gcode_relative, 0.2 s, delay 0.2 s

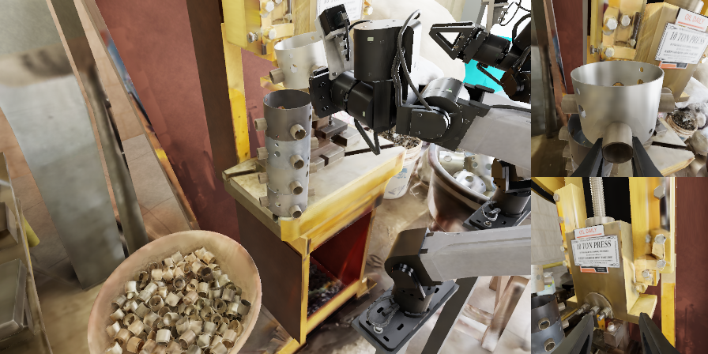R 261 -186 376, 87 41 28, 45 -89 -7, 44. L 261 170 364, 93 -36 -9, -34 -92 18, 25. Camera -134 585 568, 66 -47 -59, -61 -79 -5

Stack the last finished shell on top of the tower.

T1 G91 G1 X0.0 Y0.0 Z0.0 A0.0 B0.0 C0.0 S44.5
T2 G91 G1 X4.6 Y3.7 Z-5.0 A0.8 B-0.6 C0.0 S0.0
